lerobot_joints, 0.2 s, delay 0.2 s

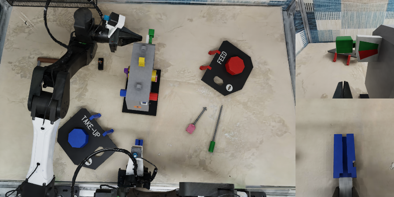R joints 89 116 66 -45 43 96, 115 19 22, 68 -7 -73, -8 -100 2, 16. L joints -12 150 109 41 85 0, 518 30 144, -10 -99 0, -99 10 0, 0. Camera 33 -11 1002, 30 0 -95, 3 -100 1
{"right_j1.pos": 89.3, "right_j2.pos": 116.0, "right_j3.pos": 66.4, "right_j4.pos": -45.0, "right_j5.pos": 43.1, "right_j6.pos": 95.7, "right_grip.pos": 16, "left_j1.pos": -11.7, "left_j2.pos": 149.7, "left_j3.pos": 108.5, "left_j4.pos": 41.3, "left_j5.pos": 84.6, "left_j6.pos": 0.4, "left_grip.pos": 0}

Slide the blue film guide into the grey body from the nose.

{"right_j1.pos": 89.3, "right_j2.pos": 110.6, "right_j3.pos": 70.5, "right_j4.pos": -54.3, "right_j5.pos": 43.1, "right_j6.pos": 95.7, "right_grip.pos": 0, "left_j1.pos": -11.7, "left_j2.pos": 149.7, "left_j3.pos": 108.5, "left_j4.pos": 41.3, "left_j5.pos": 84.6, "left_j6.pos": 0.4, "left_grip.pos": 0}
